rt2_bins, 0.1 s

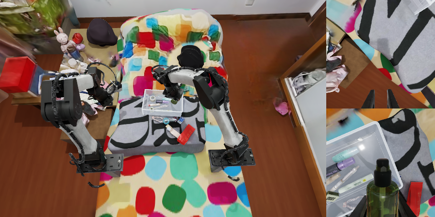R 360 -73 145, 11 -24 -96, -49 -86 16, 38. L 325 300 174, 11 -16 -98, -77 -64 1, 17. Camera -174 21 996, 48 -2 -88, -4 -100 0

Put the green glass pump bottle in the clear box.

0 134 128 120 126 130 133 183 128 128 128 128 128 128 210
